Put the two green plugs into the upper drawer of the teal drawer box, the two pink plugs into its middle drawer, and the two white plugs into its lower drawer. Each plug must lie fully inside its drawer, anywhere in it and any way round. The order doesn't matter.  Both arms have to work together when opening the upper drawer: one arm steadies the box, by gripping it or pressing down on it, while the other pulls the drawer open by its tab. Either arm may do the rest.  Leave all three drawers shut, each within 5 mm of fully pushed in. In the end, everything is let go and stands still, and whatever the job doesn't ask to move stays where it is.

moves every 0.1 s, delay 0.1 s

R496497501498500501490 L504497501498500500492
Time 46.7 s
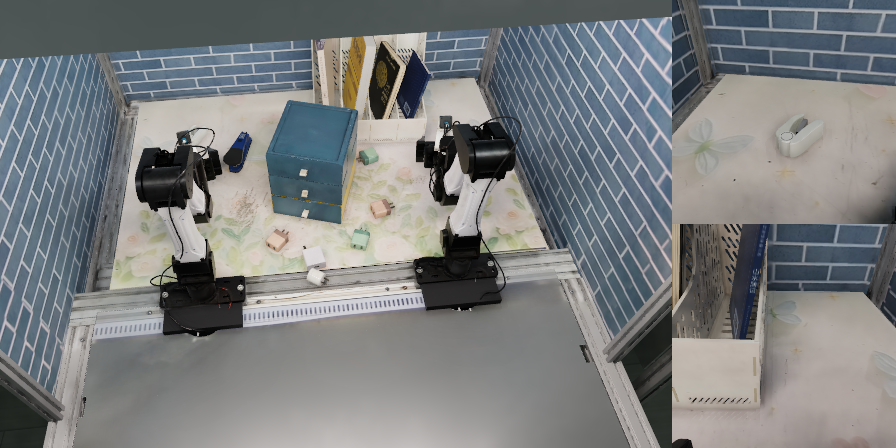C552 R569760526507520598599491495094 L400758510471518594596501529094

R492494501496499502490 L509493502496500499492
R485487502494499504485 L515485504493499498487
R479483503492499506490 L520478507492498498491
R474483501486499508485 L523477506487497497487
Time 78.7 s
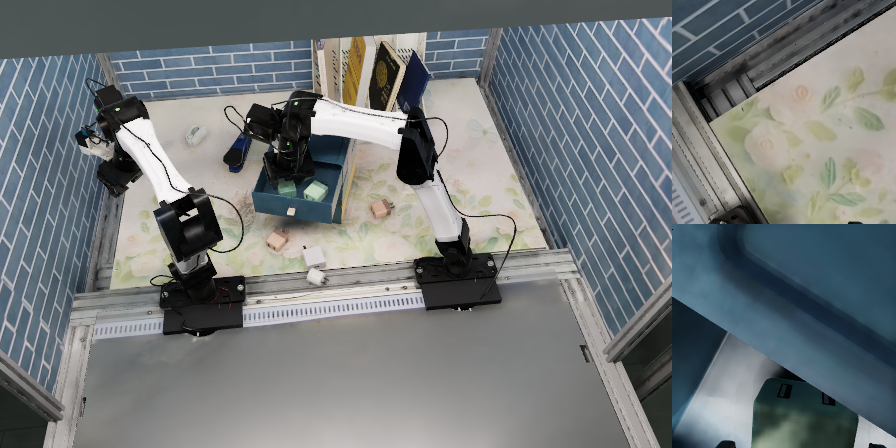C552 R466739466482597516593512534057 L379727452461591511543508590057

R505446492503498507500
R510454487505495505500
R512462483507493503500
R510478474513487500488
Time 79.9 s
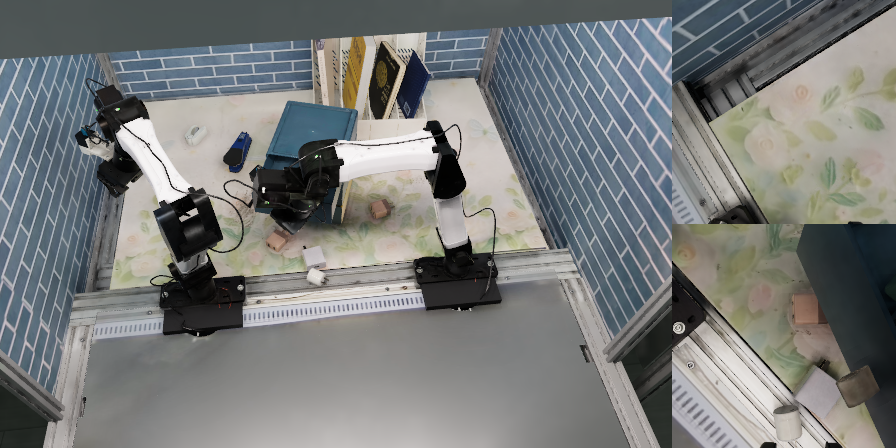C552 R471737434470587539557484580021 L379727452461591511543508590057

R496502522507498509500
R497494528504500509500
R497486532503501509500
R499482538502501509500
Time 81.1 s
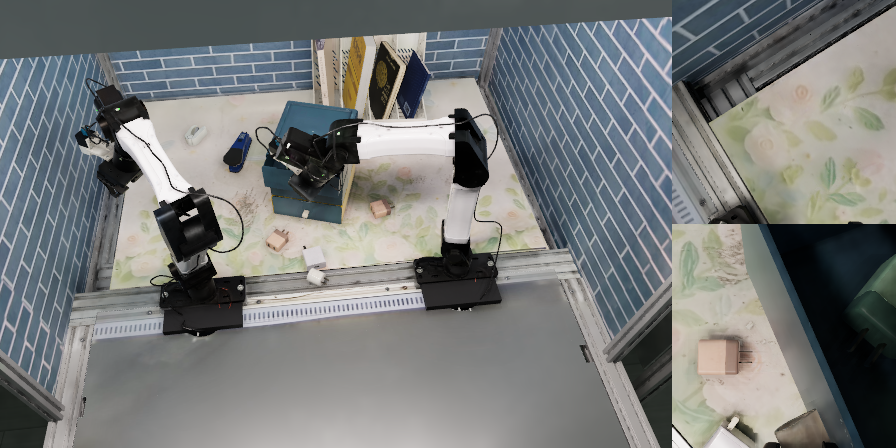C552 R477740467467584543557482580021 L379727452461591511543508590057

R502488525501498505500
R501488518501498505500
R500487513501498505500
R499487508501499505500
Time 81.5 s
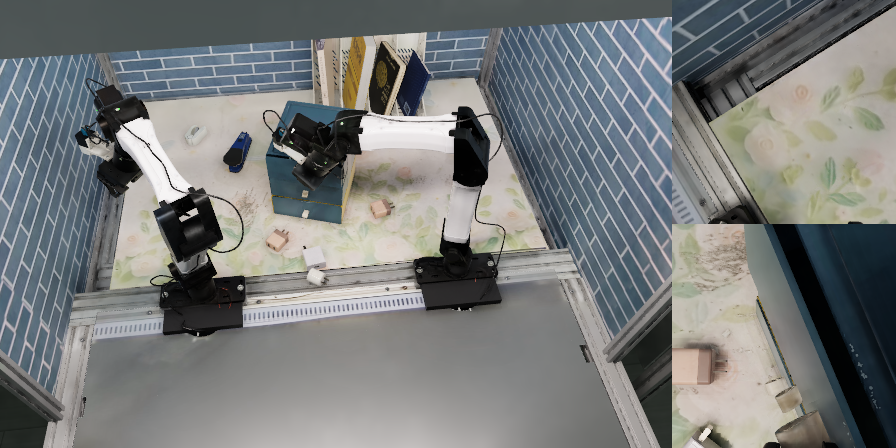C552 R478740472467584542556482581021 L379727452461591511543508590057

R498487506501499506500
R498487506501500506500
R499487505500500506500
R499487505500501506500
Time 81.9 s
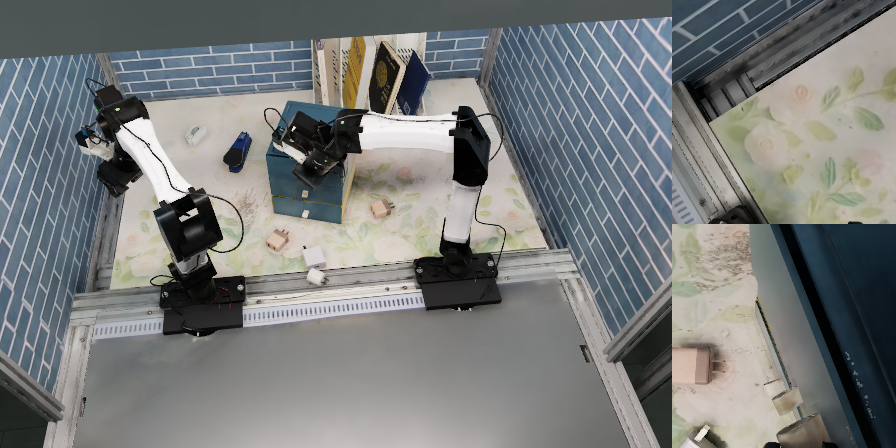C552 R477740472466584542555482582021 L379727452461591511543508590057

R499487505501501506500
R499488504501501505500
R499492503501501503500
R499497502
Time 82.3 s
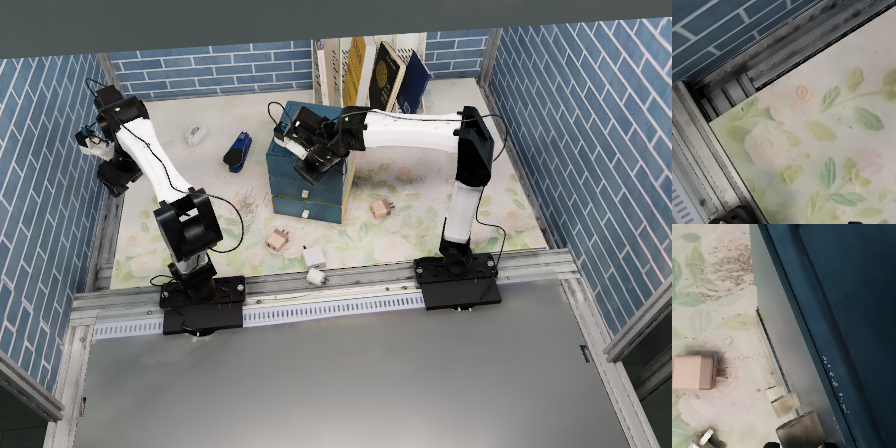C552 R477737473462582542556484581021 L379727452461591511543508590057

hold
hold
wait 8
R500500502
R500501503
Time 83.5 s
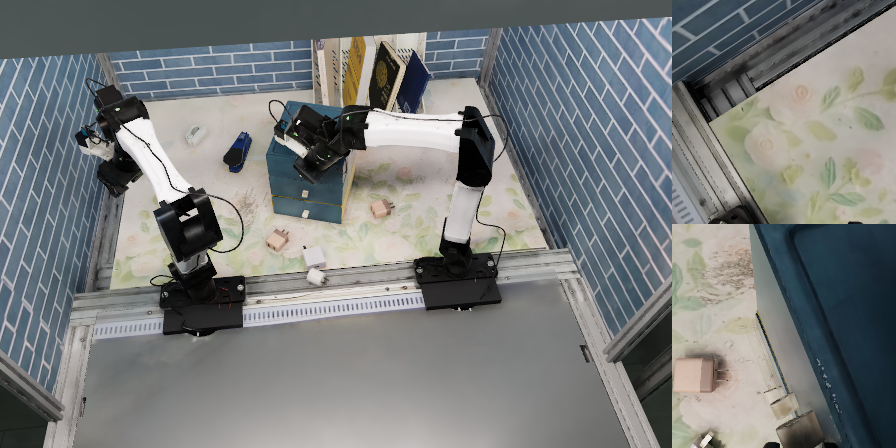C552 R477737473462582543556484581021 L379727452461591511543508590057

R501501504
R501501504
R501501504
R501501504
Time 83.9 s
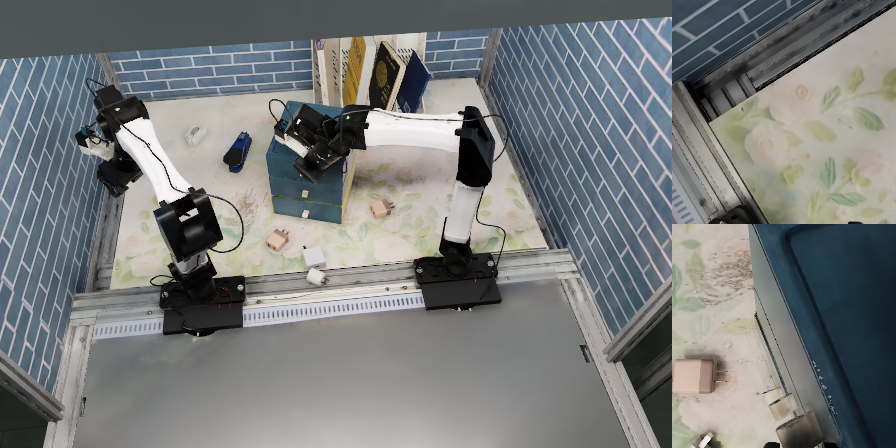C552 R477737473462582542556484581020 L379727452461591511543508590057

R501501504
R501501504
R501501503
R501501503
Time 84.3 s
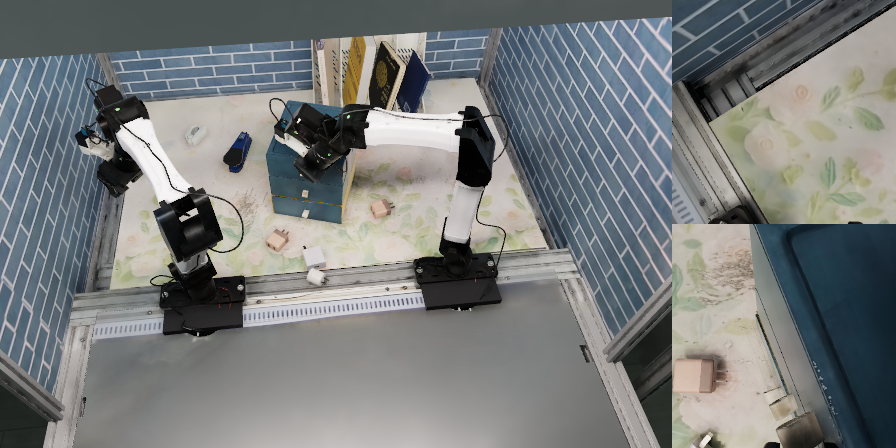C552 R477737473462582542556485581020 L379727452461591511543508590057

R501501502
R501501502
R500502501
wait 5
R501495489
R501490478
R496486471502494495500
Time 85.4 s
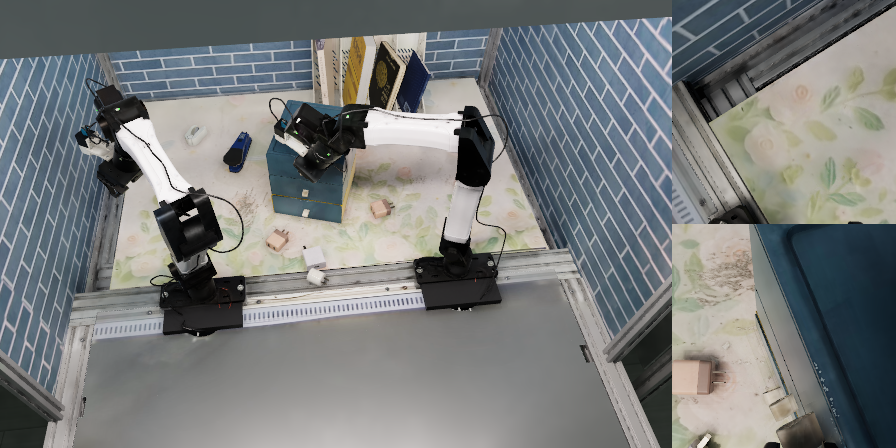C552 R477736474463582544557483580020 L379727452461591511543508590057

R492484466503489491500
R485494471503480483500
R483506478504473475500
R484524481503467467506
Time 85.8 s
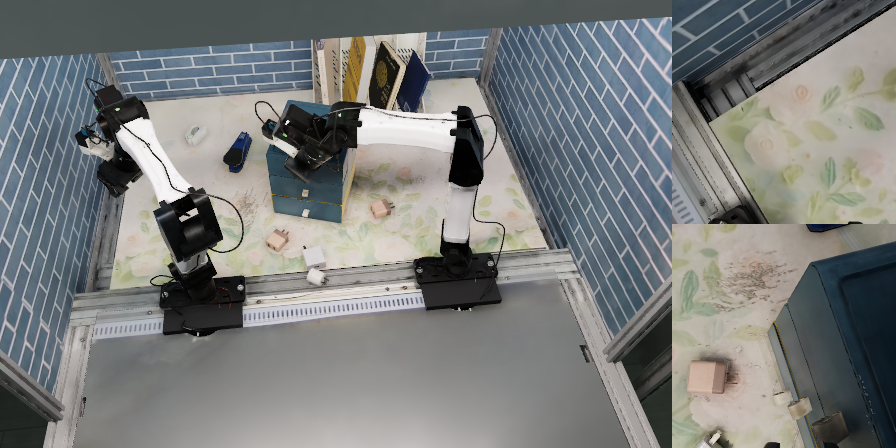C552 R470731469464582545545473585020 L379727452461591511543508590057

R485535478501462463506
R490549471496456462518
R494558465491452461515
R497560464486448465522
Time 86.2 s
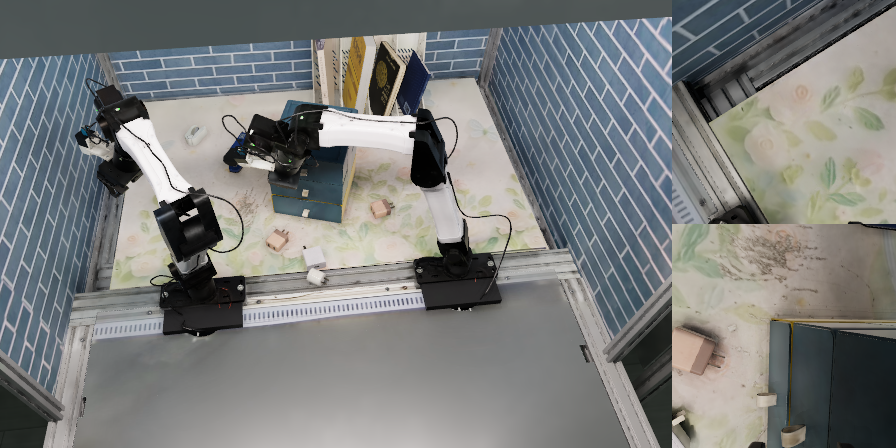C552 R463743468481590539503461592040 L379727452461591511543508590057

R496556465483445470514
R498551468480444475522
R497546470479444480515
R500541473479449484511
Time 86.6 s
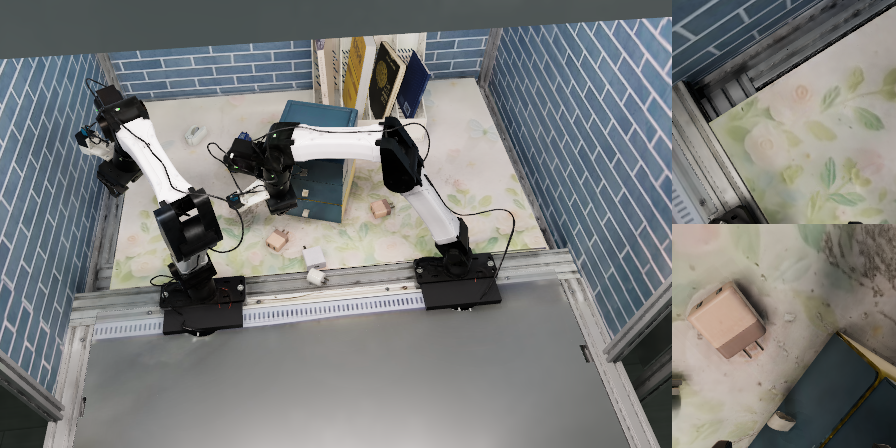C552 R459761464492597522450477584068 L379727452461591511543508590057

R502537472480454486500
R502528471482463490500
R502520472484470492500
R504511474486480495500
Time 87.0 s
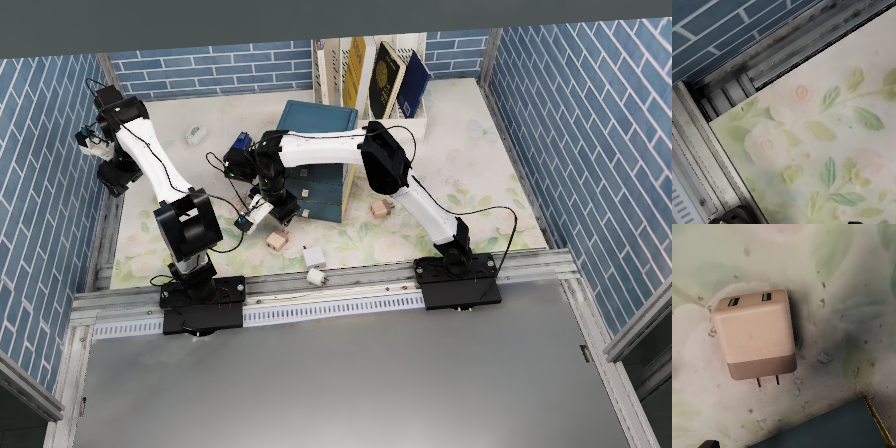C552 R458771463498599511422492562071 L379727452461591511543508590057

R505505476488487496500
R507502478489493496500
R507502478490495496500
R507502478490496496500
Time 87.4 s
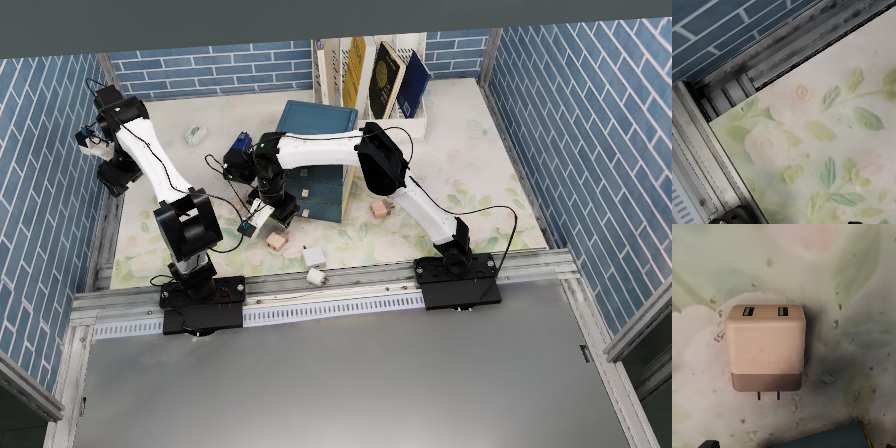C552 R457772462497600509417493555071 L379727452461591511543508590057

R509503478490497496500
R508503481491498496500
R506502486493499497500
R504502490496499498500
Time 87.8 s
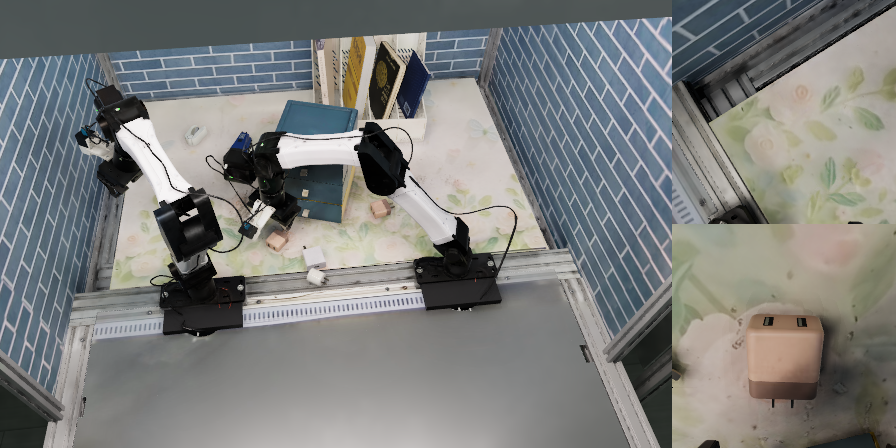C552 R459772459500600501416499554071 L379727452461591511543508590057

R502501494
R500500496
R500500498
hold
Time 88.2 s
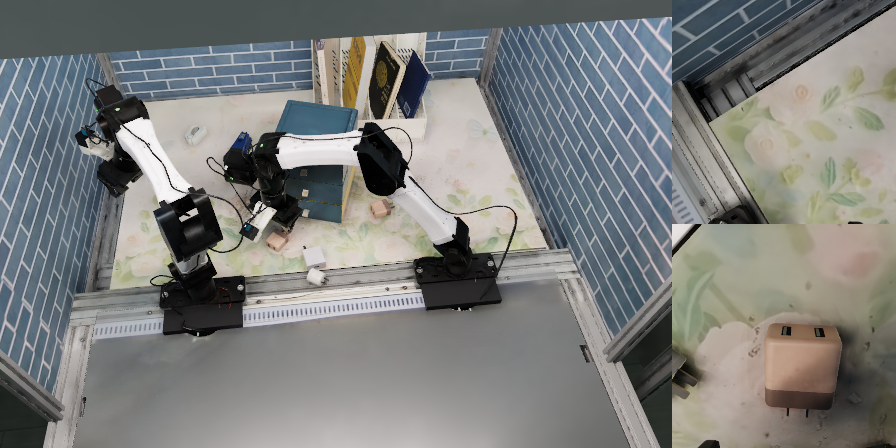C552 R460772458500600500416500554071 L379727452461591511543508590057

hold
hold
hold
hold
hold
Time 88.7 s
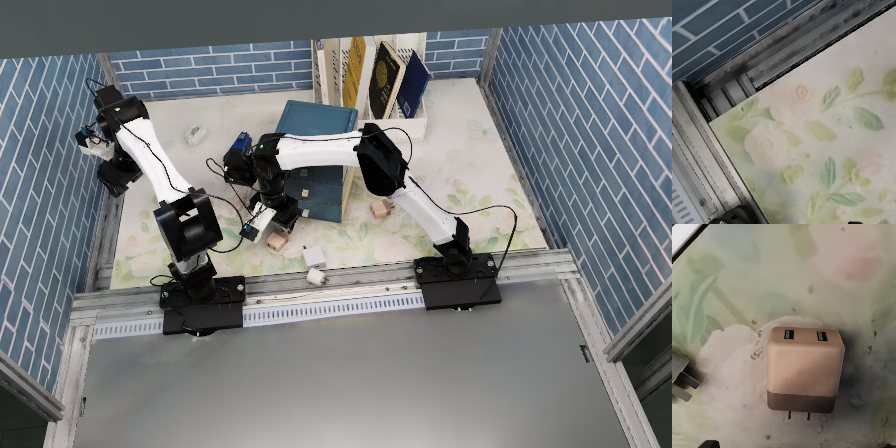C552 R460773458501600500416501554071 L379727452461591511543508590057

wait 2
R499499501
R494505498497503503500
R490511495494506505500
R488521494493506505500
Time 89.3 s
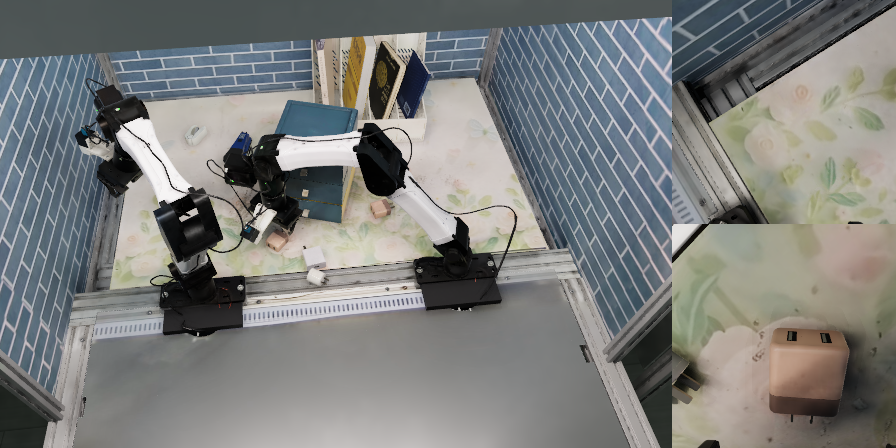C552 R460774457500600499416501554071 L379727452461591511543508590057

R488528494494506505500
R489529496495505504500
R491528497496504503500
R492522498497503503500
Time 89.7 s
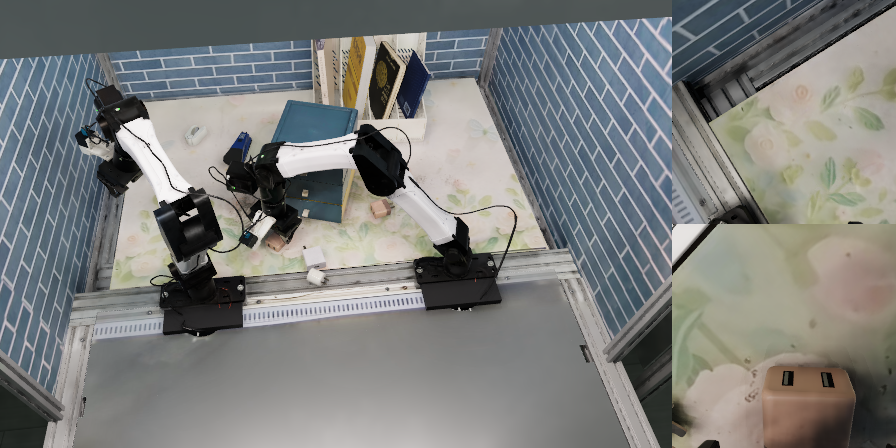C552 R458782455497600495418501557071 L379727452461591511543508590057

R493516499498503502500
R494511499498503502500
R495508499498502502500
R497507499498502501492
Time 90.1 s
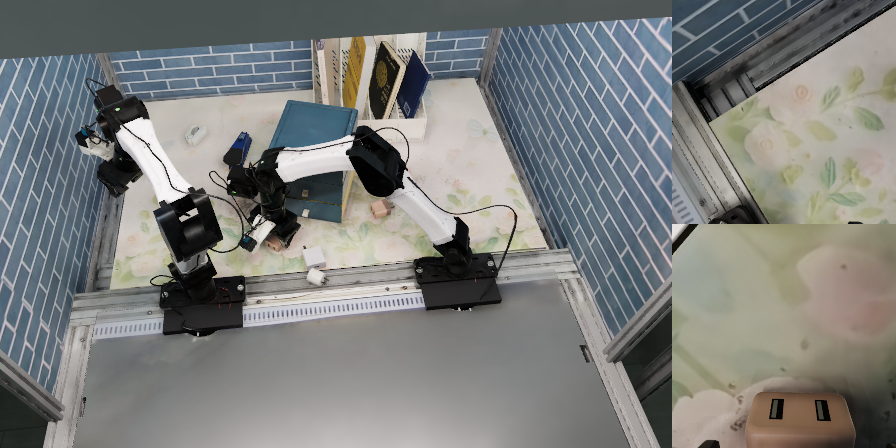C552 R457784455496600495418499557071 L379727452461591511543508590057

R498506499498502500492
R497505499498502500491
R497505499498502500500
R497504499498502500493
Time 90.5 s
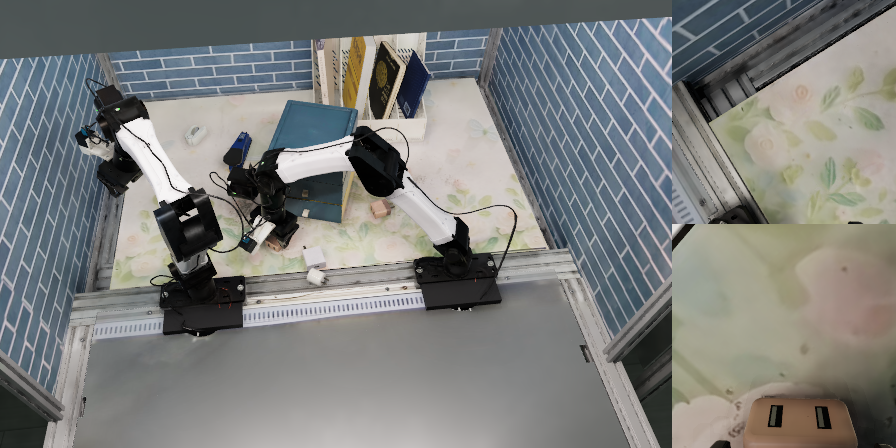C552 R457785455496600494418500558059 L379727452461591511543508590057

R497502500499501501495
R497499501499501501493
R497498501
R498498502500500501476
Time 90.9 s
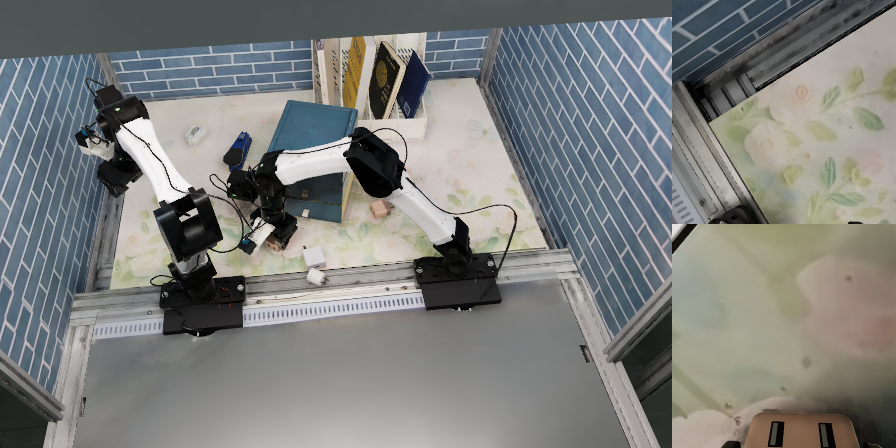C552 R457786455496600493419501558051 L379727452461591511543508590057

R499499501500500501478
R500500501500500500488
R500500501500500500489
R500500501500500500489
R500500500500500500489
R500487500
R501473501
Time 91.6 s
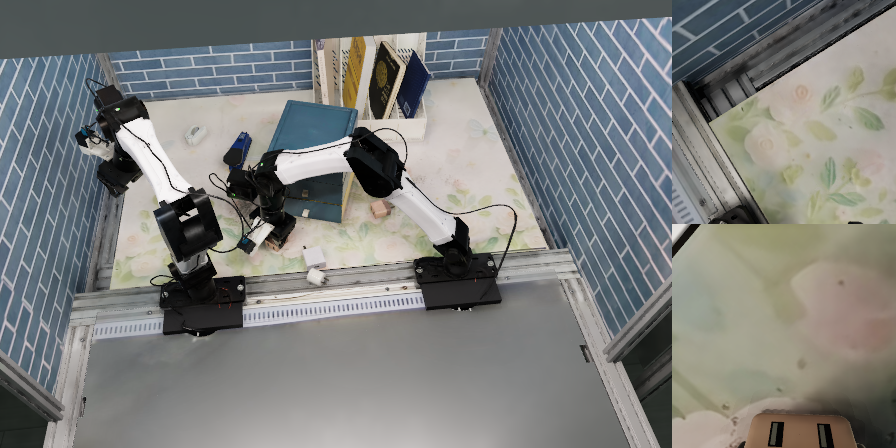C552 R456786455495600493419500558041 L379727452461591511543508590057

R508460499501499500490 L510504506500503500500
R517453497501498499490 L519508513499507500500
R537454492502495499490 L536514522499513501495
R550452490503493502490 L545516524500515502495
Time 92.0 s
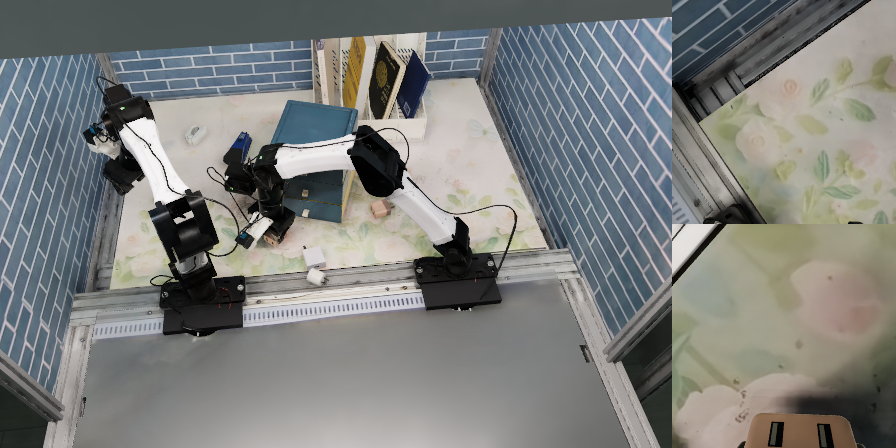C552 R458778454496600493419501558041 L385729456463592514552508585056

R568456485505491505490 L555519525503518503493
R574462483506489509490 L559519525507518504495
R575466482508488513490 L563519522512520505493
R571467482509487516490 L565519520516521504495
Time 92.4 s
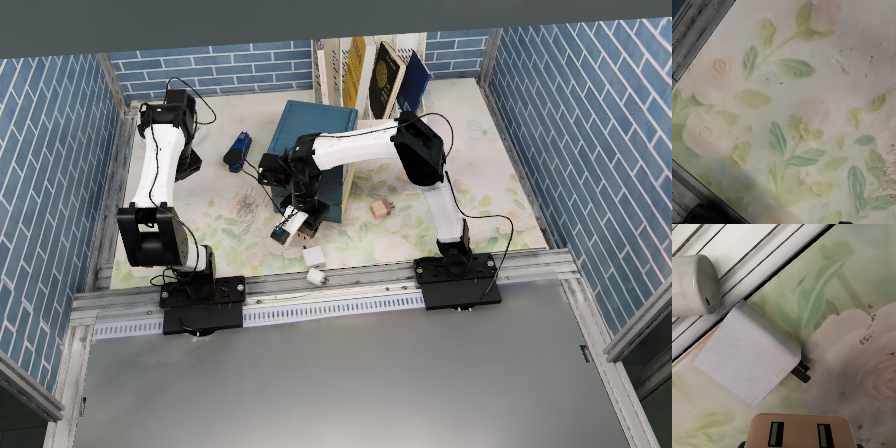C552 R484767448494600494414498552041 L408737464468591525577509563047

R567470484509488518490 L567518516522522503493
R566475486509488518490 L568516514525523501495
R559482488508490516490 L570514512529524499494
R552487490508491514490 L571512512531525497500
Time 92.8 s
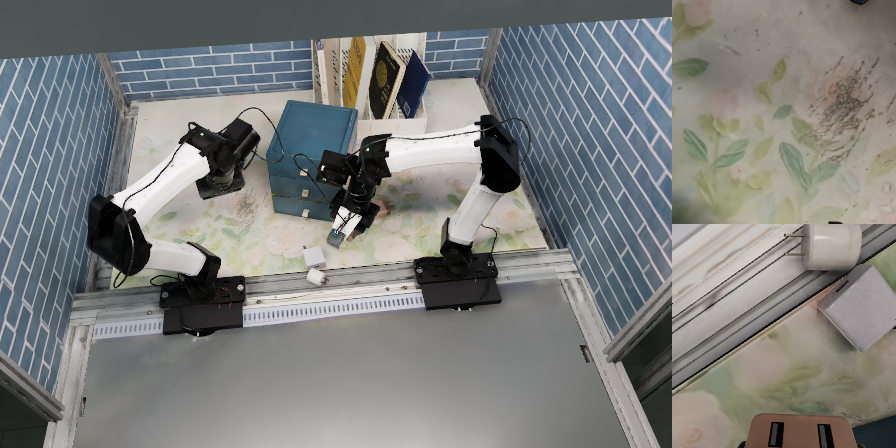C552 R507758441476597498412479542041 L432746465480584550595504531039

R540492493506492510490 L574510509533525496500
R533497495505494506490 L576506507534525495500
R521501498504496502490 L575503508534521495500
R513503500504497500490 L572502509533518494500
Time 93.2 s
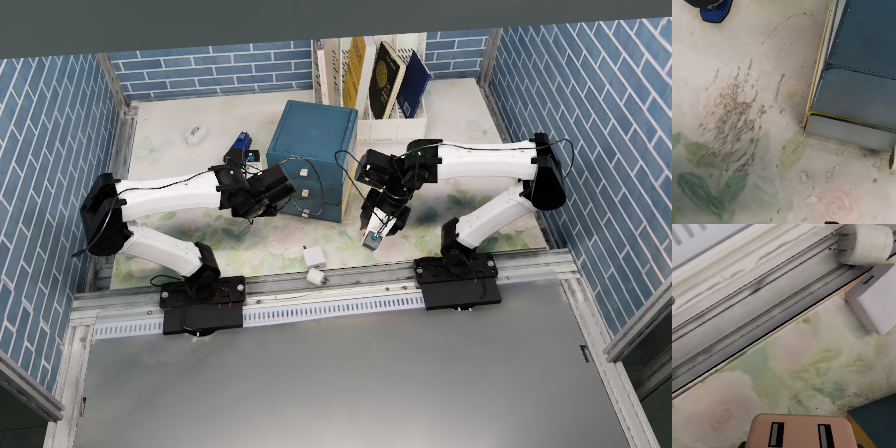C552 R517754439466594500412468536041 L456754463504568573600500495038

R507504501503498499490 L559500511528513495500
R505503502503499499490 L548497512524509495500
R505503502503499500490 L536490512519505493500
R505503502503499500490 L527490511516503494500
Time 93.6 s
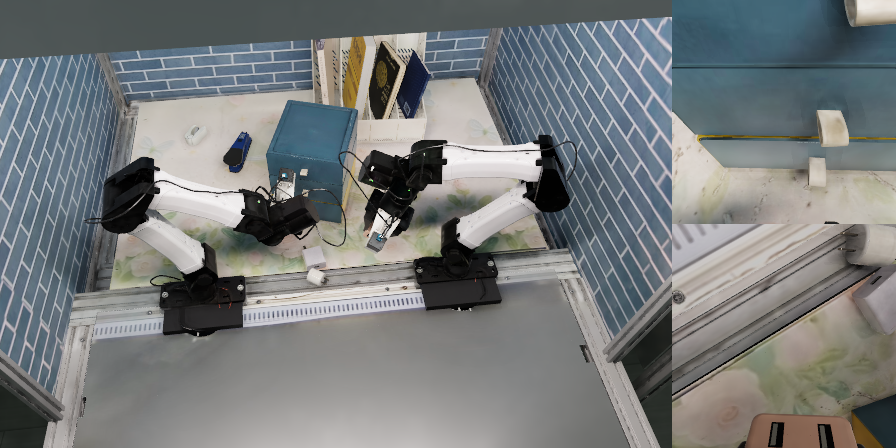C552 R518755439466594500412468535040 L471759464515552584598503481038

R504502502 L516490508511501496500
R502500502 L508490506508500497500
L504491504506499498500
L501493503504499499500
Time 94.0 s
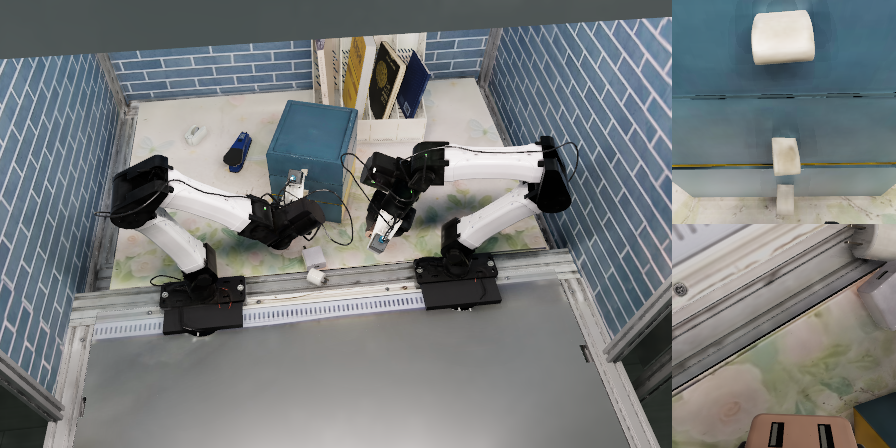C552 R519755439466594502412468533040 L476758466519546587598501479038

L500495502504499499500
L499496502503499500500
L499497501503499500500
L499498501
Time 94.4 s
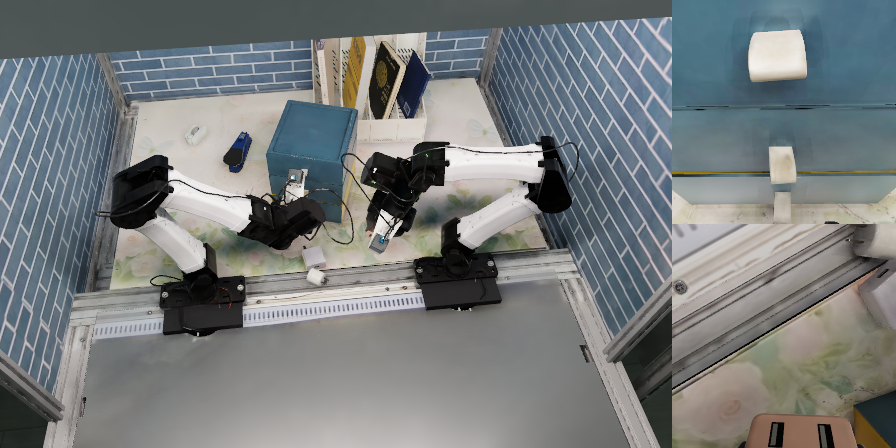C552 R519755439466594502412467533040 L476757466518544588598501479038

hold
hold
hold
hold
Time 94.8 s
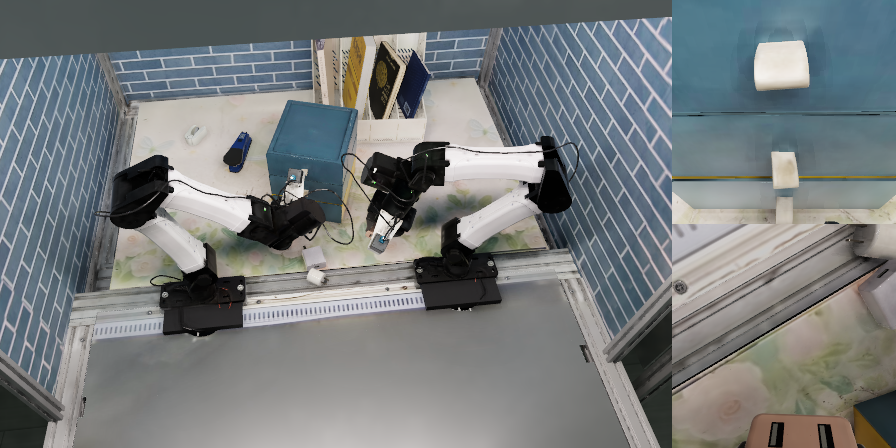C552 R519755439466594502412467533040 L475757466518543589598501480038

L502504505
L504506511
L506509517
L507509521
L510507518498502498500
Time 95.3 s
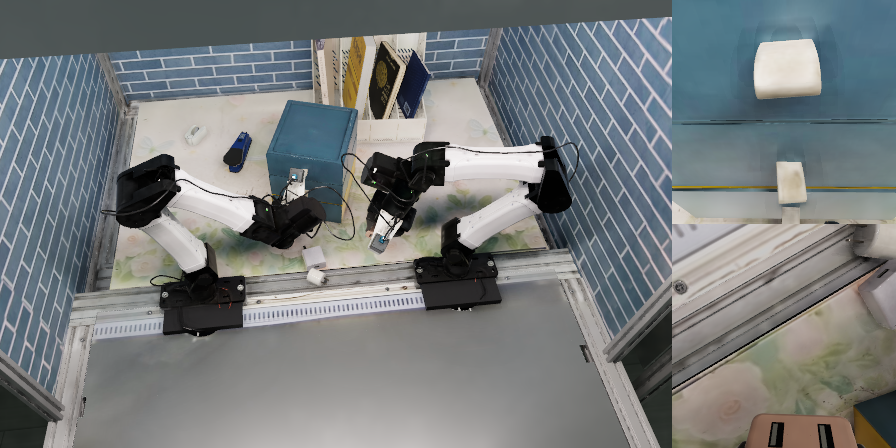C552 R519755439466594502412467533040 L475760472514542589598504482038

L511505515498503497500
L511503510498504497500
L510503507498504497500
L508503504498504497495
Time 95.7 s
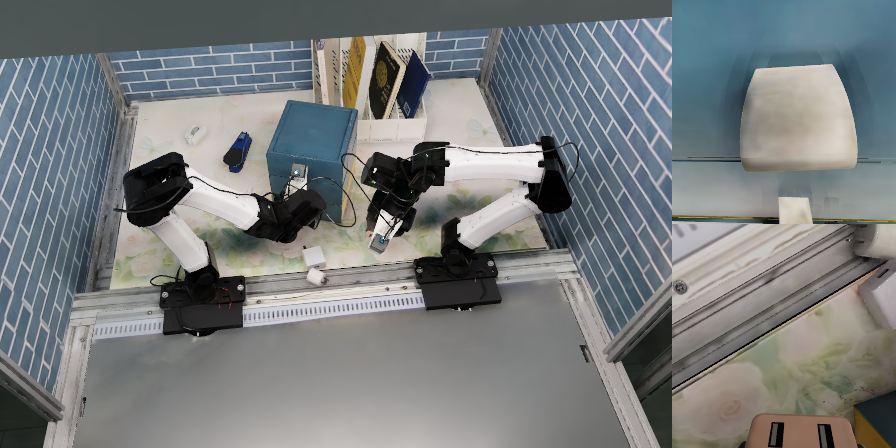C552 R519755439466594502412467533040 L476760475516542589598504481037

L507503502498503498495
L506502501498503498495
L505502501498502498500
L505501501498502498500
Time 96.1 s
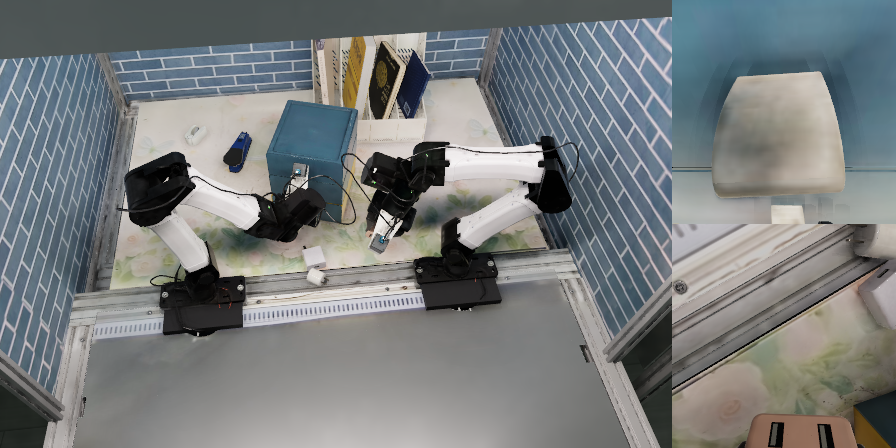C552 R519755439466594502412467533040 L477761475516542589598503480031

L504502501498502498500
L504502501498502498495
L503501500499501499495
L502501500499501499494
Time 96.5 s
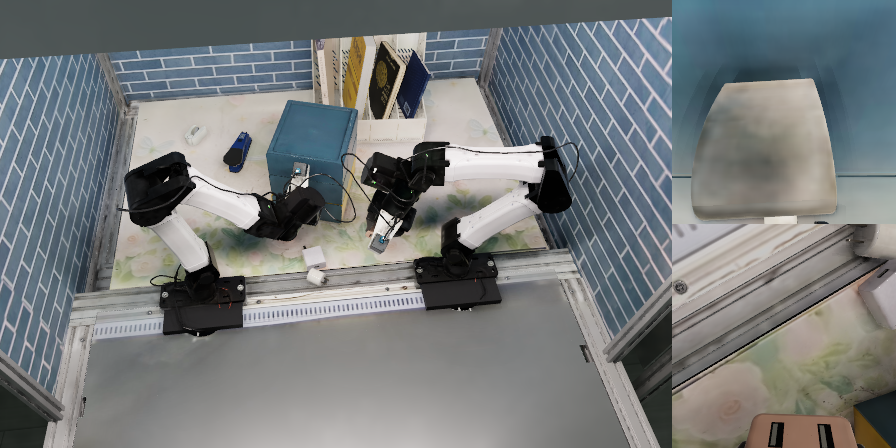C552 R519755439466594502412467533040 L478761475518543588598501479026

hold
L500500500500500500485
L500499501500500500487
L500499501500500500493
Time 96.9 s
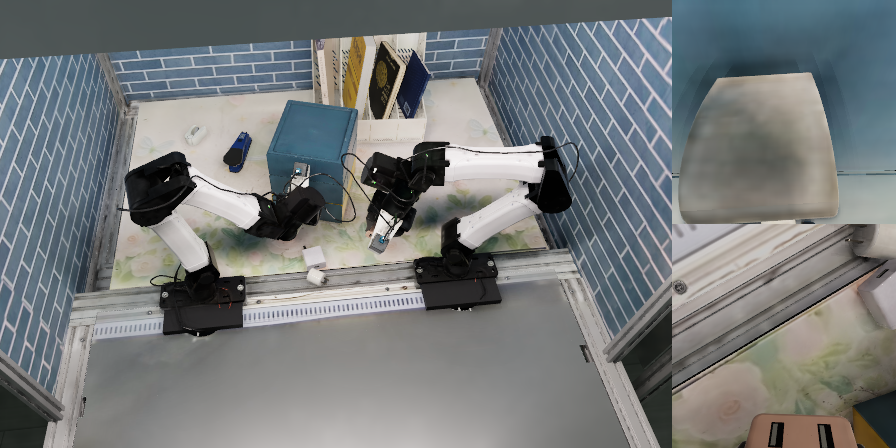C552 R519755439466594502412467533040 L478761476519544588598501479014

hold
L499499494
L498499488
L495499479499500500507
L493500471498499501500
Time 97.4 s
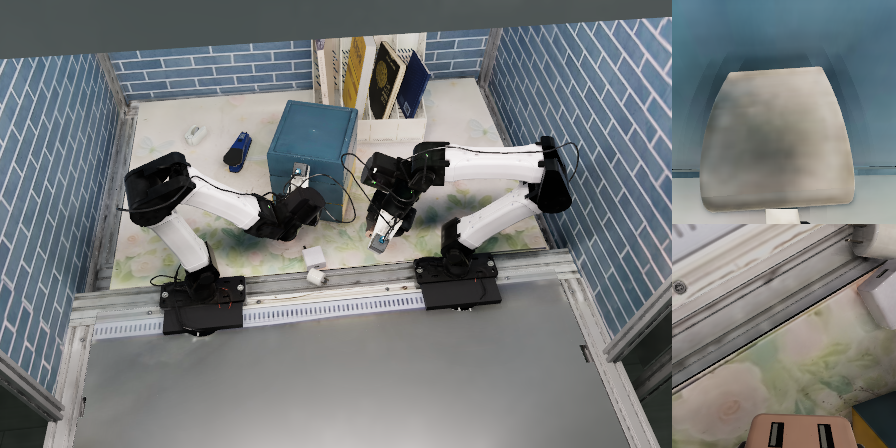C552 R519755439466594502412467533040 L477761473518544588598501479014

L491499464
L490499461497499501500
L489499458496499501500
L489499457495499501500
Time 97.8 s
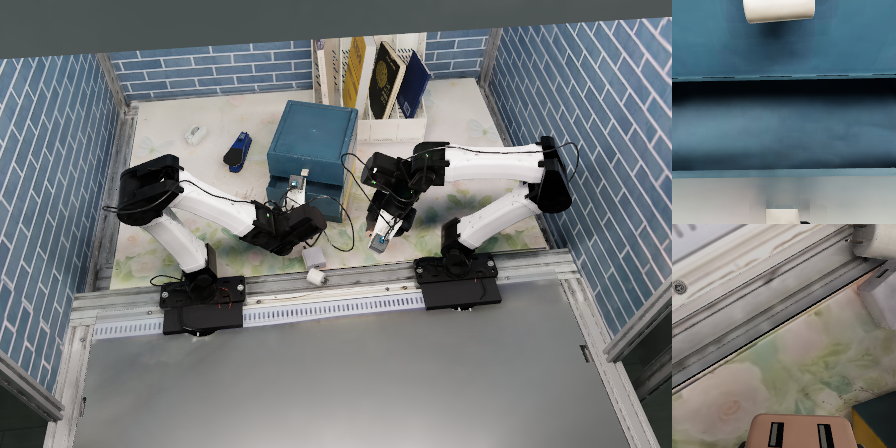C552 R519755439466594502412467533040 L475761461518545588598502479014

L488499457495499501500
L487499458495499501500
L487498462496498501500
L486498465496497501500
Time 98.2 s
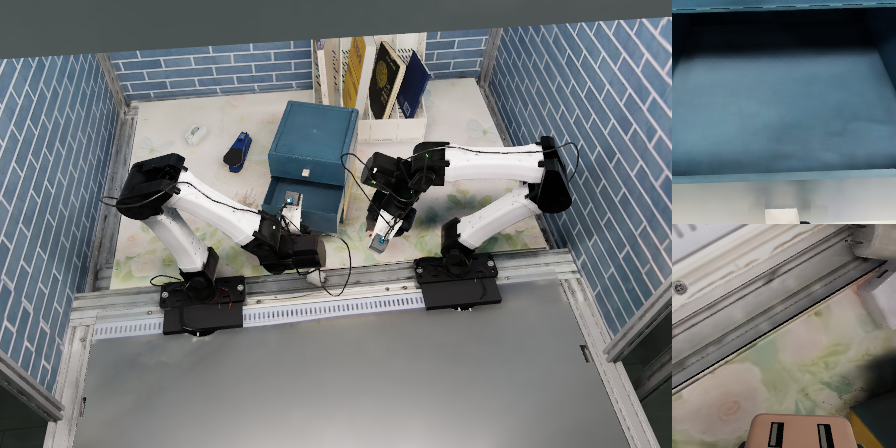C552 R519755439466594502412467533040 L474761449519547586597501477014

L487498472496497501500
L487498477497497501500
L489497487497497501500
L491497493498497501500
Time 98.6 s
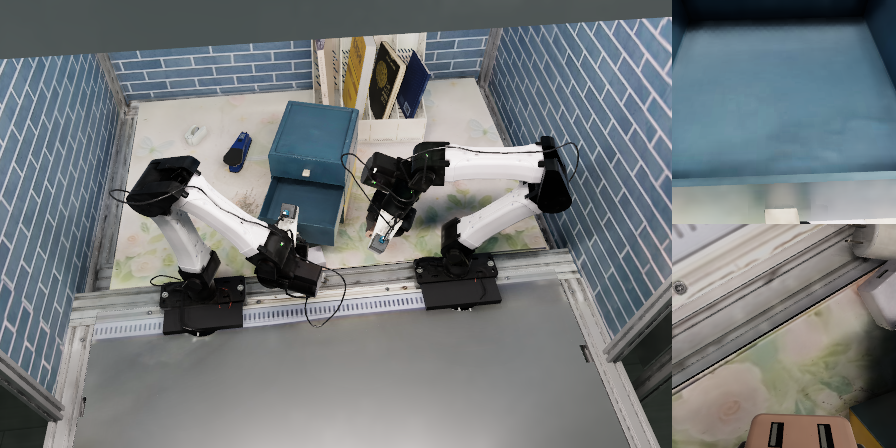C552 R519755439466594502412467533041 L472761441520549585597500477014

L492497498499497501500
L493497499
L494497499
L494497499500499503500
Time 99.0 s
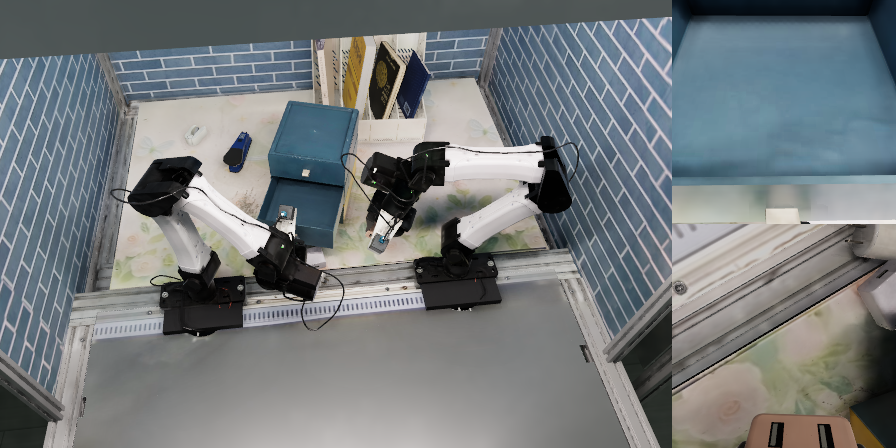C552 R519755439466594502412467533041 L472761441519550584598498479014

L494497500501499503500
L495497501501500503500
L497497502
L497497502
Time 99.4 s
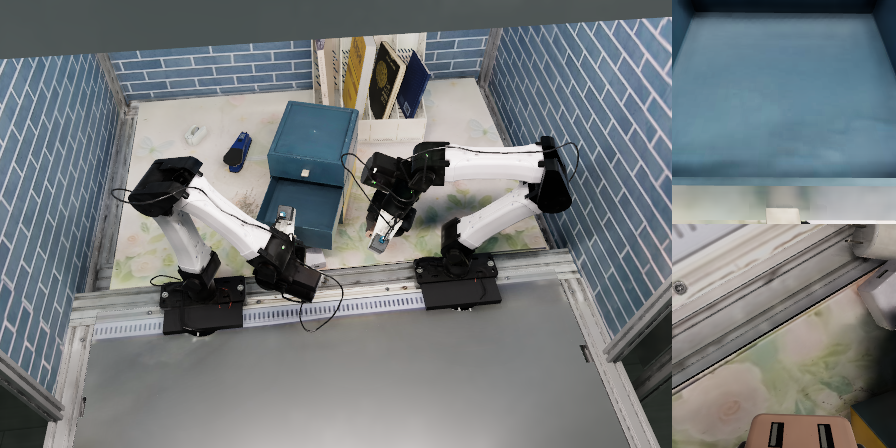C552 R519755439466594502412467533041 L471761440518551584598499480014

L498497502
L498497502
L498497502
L498497502
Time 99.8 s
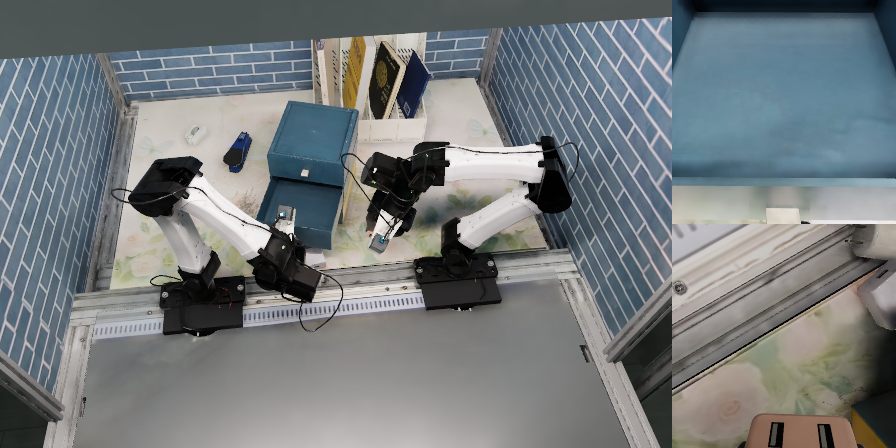C552 R519755439466594502412467533041 L471761440517552584598500480014

L499497502
L499497502
L499498501
L499498501
L500498501
L500498502
L500498501
hold
L500498500501500500523
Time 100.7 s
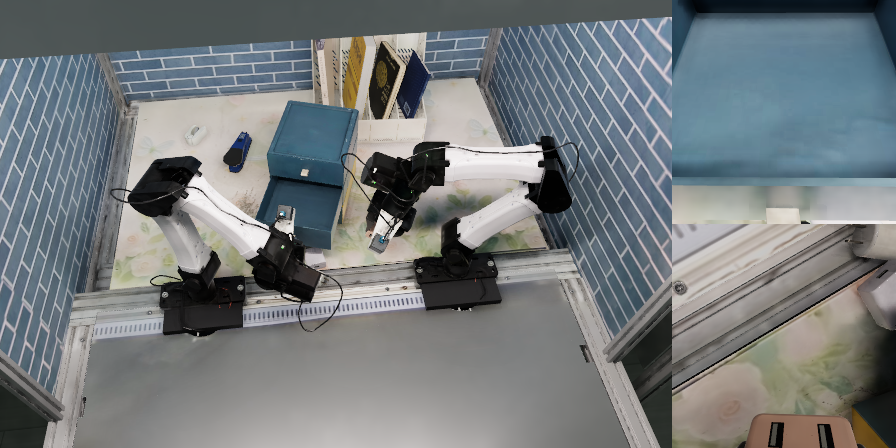C552 R519755439466594502412467533041 L470761440517552584598500480014

L500498500501500500523
L501498488499501498514
L502499476496501497500
L505499458492506499500
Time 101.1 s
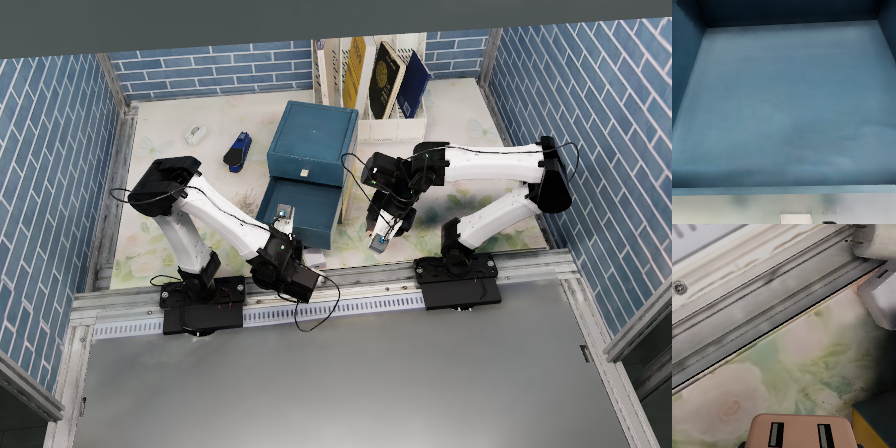C552 R519755439466594502412467533041 L470758438519549585597504476036

L505501447487508502500
R491491502500499497490 L513506437483511503500
R482483505499498495490 L521510432481512504500
R466468510499497492490 L530515427481514505500
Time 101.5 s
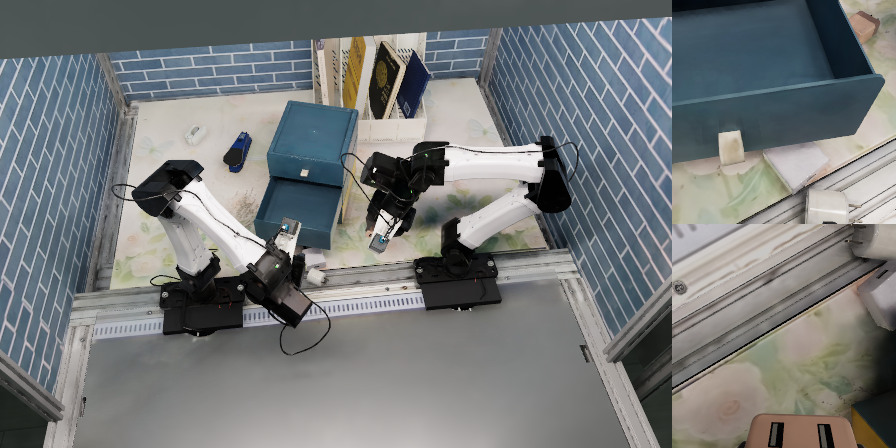C552 R515752440468595501410469532041 L477755418533558575591501458036

R456461514499496491490 L534518423481517505500
R447465517498495490490 L538518419480519505500
R445471518498494490490 L540518415478521504500
R441487521497493490490 L542517412478522504500
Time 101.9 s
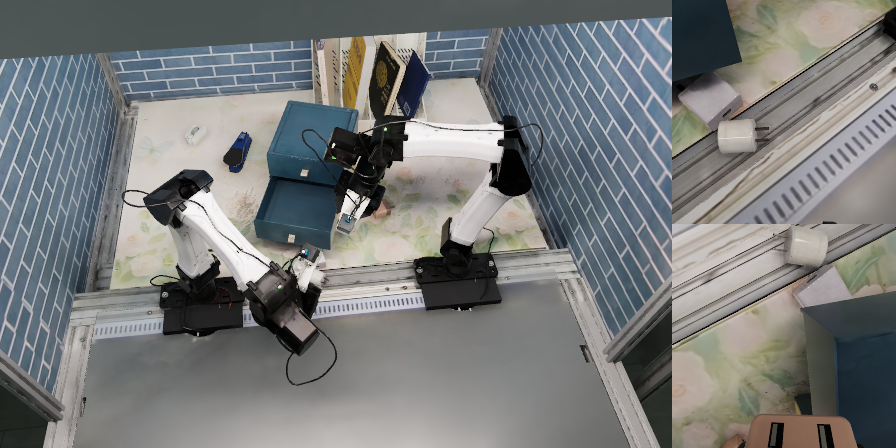C552 R497742446473596500408475530041 L487755399543567561582499443036

R439499523497492490490 L542517409478524504500
R444503522497492493490 L541517410479524503511
R449501519498492496490 L540516411479524502511
R462506512499493498490 L535514419480521502513
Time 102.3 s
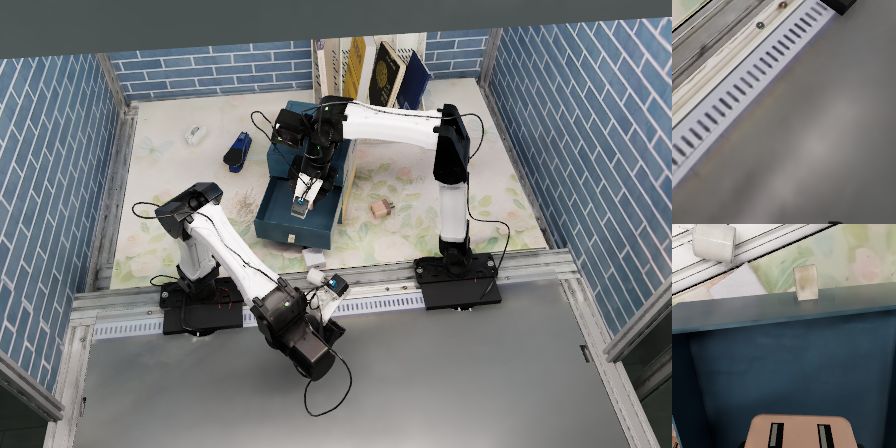C552 R474741454478597497405479524041 L498757376552575540568492427046

R471513508499495499490 L532512425481519501507
R483532503499497498490 L525511438484516501511
R485546502 L520511448486513501507
R488549501 L514510461488509500500
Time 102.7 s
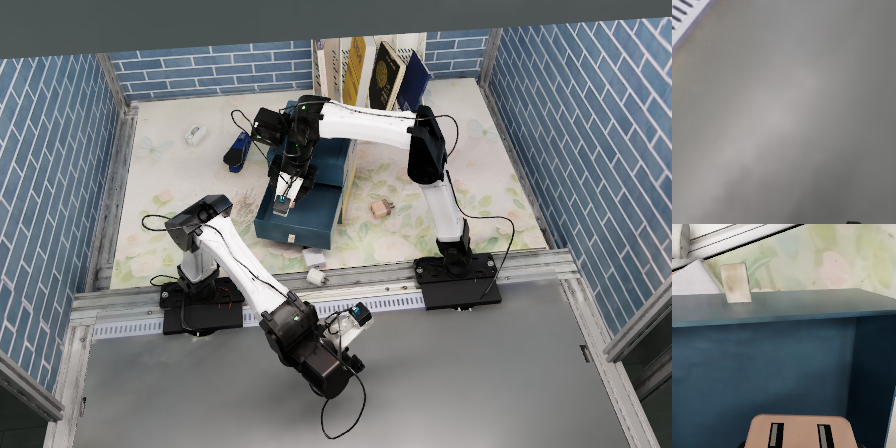C552 R467747456478597496404479520041 L505758362555579525556487418059

R489546500 L510509469489506500500
R490534501 L507508474490504500500
R491525501 L507508476490503499500
R493516501 L507508477490503499500
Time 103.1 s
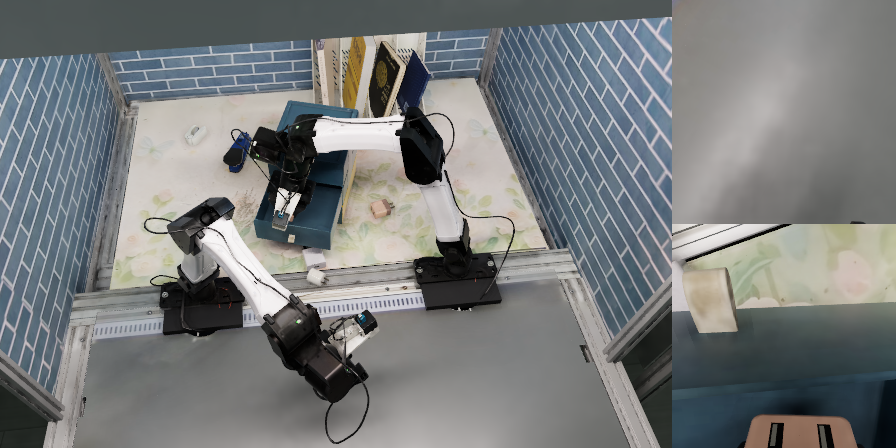C552 R465758456478598496404480520041 L506758360555580523554487417060

R496512501 L507508478490502499500
R498510500 L506508481492502499500
R501510500 L505505485494501499500
R502511499499499497490 L504502490495500499500
